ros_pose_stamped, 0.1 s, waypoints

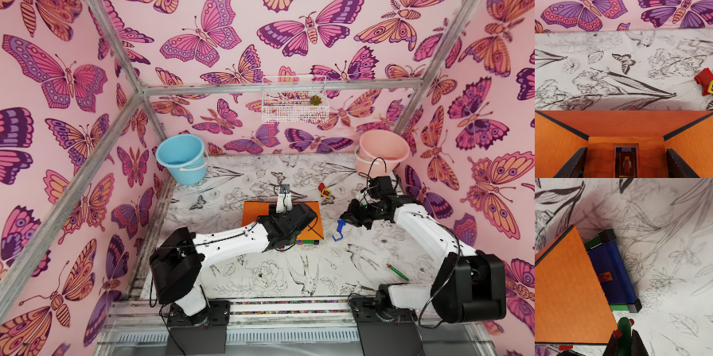R 280 -212 133, 30 47 -83, -37 -75 -56, 7. L 307 15 188, 87 -2 -50, -2 -100 -1, 56. Camera -118 65 872, 63 0 -78, -2 -100 -2
right_pose: {position: {x: 0.2803, y: -0.2115, z: 0.1332}, orientation: {x: -0.930, y: 0.224, z: -0.093, w: 0.276}}
right_gripper: {position: 0.0074}
left_pose: {position: {x: 0.3067, y: 0.0147, z: 0.1884}, orientation: {x: 0.865, y: -0.013, z: 0.501, w: 0.001}}
left_gripper: {position: 0.0556}

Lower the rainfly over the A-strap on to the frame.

right_pose: {position: {x: 0.2804, y: -0.2118, z: 0.1336}, orientation: {x: -0.930, y: 0.229, z: -0.091, w: 0.274}}
right_gripper: {position: 0.0000}
left_pose: {position: {x: 0.3067, y: 0.0147, z: 0.1664}, orientation: {x: 0.865, y: -0.010, z: 0.502, w: 0.003}}
left_gripper: {position: 0.0398}
